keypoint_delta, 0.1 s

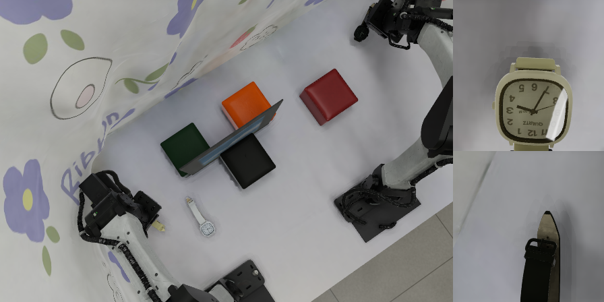R 370 909 444, -22 86 46, 83 41 -38, 13. L -201 914 -64, 5 99 -10, 60 5 80, 15. Camera 977, 0 99 11, 100 0 0

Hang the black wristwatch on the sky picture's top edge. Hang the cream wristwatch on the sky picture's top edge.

R500501499502502496495498500 L500498500497501498502501505
